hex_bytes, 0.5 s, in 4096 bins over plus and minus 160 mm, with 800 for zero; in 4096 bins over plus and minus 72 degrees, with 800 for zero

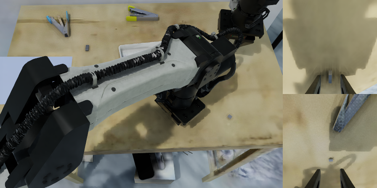R 242 501 411, -1 100 7, 99 2 -15, 32. L 84 540 220, -1 100 -1, 64 0 -77, 32. Camera 555, 1 89 45, 100 -1 0

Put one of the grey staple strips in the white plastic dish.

7FD7FE8358027FE7E5A7D8057FC7F0805806800B81
